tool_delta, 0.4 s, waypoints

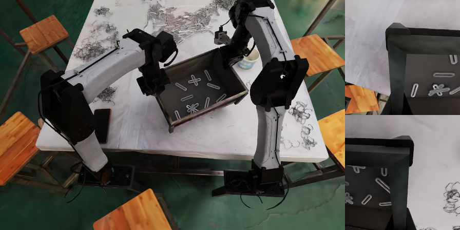R 205 569 505, -12 99 -1, 90 11 43, 10. L -80 569 378, 0 100 5, 91 -2 42, 11. Camera 728, -3 89 45, 100 3 0

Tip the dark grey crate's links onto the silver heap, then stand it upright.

R542506454498529505490 L562512456498529509489
